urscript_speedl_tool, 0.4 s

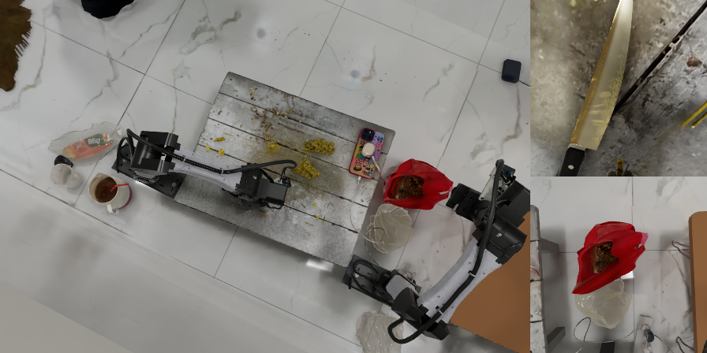R 514 1123 147, 18 89 42, 90 2 -43, 92. L -35 1374 193, 2 100 0, 27 0 -96, 2. Camera 1428, 0 98 18, 100 0 0

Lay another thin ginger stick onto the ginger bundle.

speedl(in_tool([0.000, 0.000, 0.000, 0.00, 0.00, 0.00]), a=5) # right
rq_move(0) # right
speedl(in_tool([0.031, 0.118, 0.058, -0.03, -0.05, 1.06]), a=5) # left
rq_move(255) # left
